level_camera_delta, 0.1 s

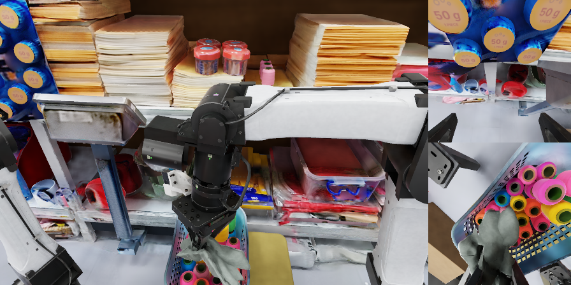R -25 384 289, -13 99 -7, 73 14 66, 28. L -556 265 550, 8 56 83, 100 -6 -6, 94. Camera 305, -1 53 85, 100 2 0

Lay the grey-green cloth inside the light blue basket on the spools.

R489529499500495500472 L500500500500500500501
